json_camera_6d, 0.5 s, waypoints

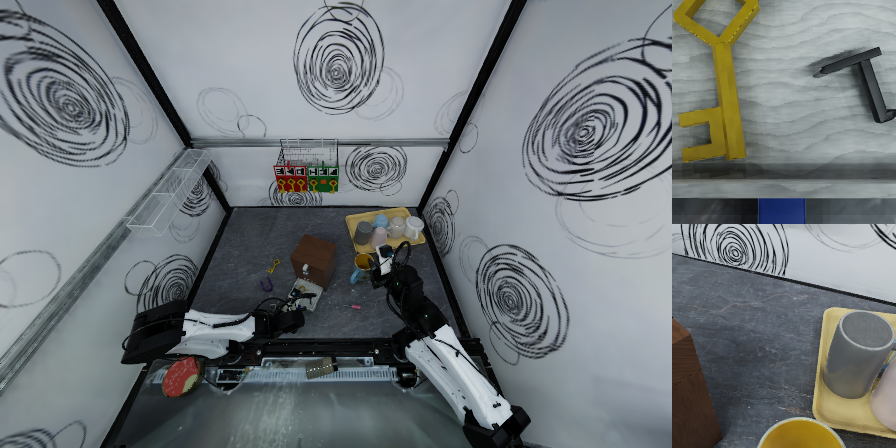R 132 127 718, -37 -47 80, 92 -29 26, 30. L -165 361 834, 22 10 97, 92 31 -24, 34. Camera 892, 1 -64 -77
{"right": {"position": [0.132, 0.127, 0.718], "rotation": [-0.111, -0.831, -0.546, 0.921, -0.292, 0.258], "gripper": 0.030}, "left": {"position": [-0.165, 0.361, 0.834], "rotation": [0.321, -0.947, 0.024, 0.921, 0.306, -0.243], "gripper": 0.034}}

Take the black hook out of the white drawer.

{"right": {"position": [0.132, 0.127, 0.718], "rotation": [-0.111, -0.831, -0.546, 0.920, -0.293, 0.259], "gripper": 0.030}, "left": {"position": [-0.156, 0.331, 0.794], "rotation": [0.492, -0.870, 0.005, 0.843, 0.475, -0.251], "gripper": 0.034}}
